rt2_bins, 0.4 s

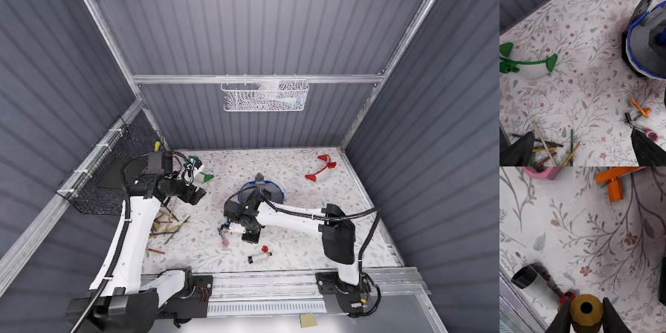R 165 44 63, -2 -3 -100, 97 -22 -1, 29. L 298 269 242, 52 -25 -82, -56 -82 -10, 90. Camera -59 56 792, 64 -1 -77, -2 -100 -1

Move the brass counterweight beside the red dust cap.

0 125 139 109 127 128 140 211 128 128 128 128 128 128 0
